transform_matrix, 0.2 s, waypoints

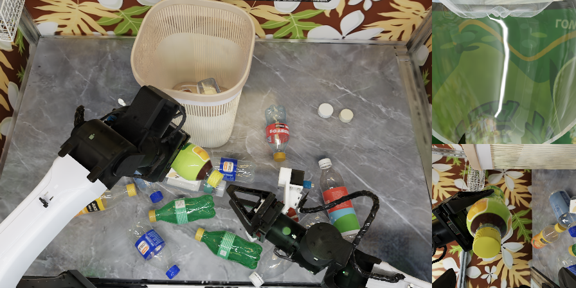R 184 -15 229, 59 81 -6, 3 -9 -100, 86. L 277 102 240, 40 -28 -87, 70 -52 49, 57. Camera -20 20 912, 42 0 -91, 2 -100 1
right matrix: 0.808 0.032 0.588 0.184 -0.584 -0.092 0.807 -0.015 0.080 -0.995 -0.056 0.229; gripper: 0.086
left matrix: 0.596 0.698 0.397 0.277 0.803 -0.524 -0.284 0.102 0.010 0.488 -0.873 0.240; gripper: 0.057

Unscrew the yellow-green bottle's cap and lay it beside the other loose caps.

right matrix: 0.807 0.055 0.589 0.183 -0.586 -0.056 0.808 -0.018 0.078 -0.997 -0.013 0.238
left matrix: 0.597 0.700 0.391 0.277 0.802 -0.525 -0.284 0.103 0.007 0.484 -0.875 0.239; gripper: 0.017
